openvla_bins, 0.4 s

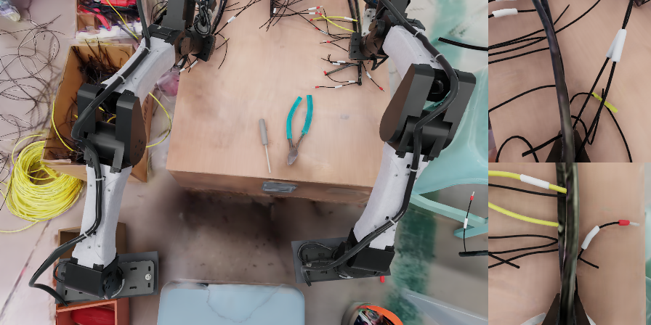R 335 -323 847, 8 -21 97, 100 2 -8, 10. L -104 -343 837, 31 -34 89, 87 47 -12, 8. Camera 731, 3 -28 -96

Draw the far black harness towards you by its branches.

128 127 128 129 128 128 0 128 128 128 128 128 128 0
